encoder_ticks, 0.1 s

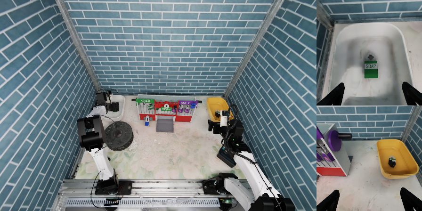R joints -4 52 32 -5 -3 -2, 329 -315 201, 91 0 -42, 0 -100 0, 93. L joints 14 118 85 -14 9 11, 536 407 101, 70 0 -71, -1 -100 -1, 90. Camera -126 60 893, 64 -1 -77, 0 -100 1
2007,2641,2413,1993,2015,2031,93,2210,3387,3009,1894,2154,2168,90

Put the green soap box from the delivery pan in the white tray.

2007,2641,2413,1993,2015,2031,93,2197,3225,2843,1982,2151,2146,93
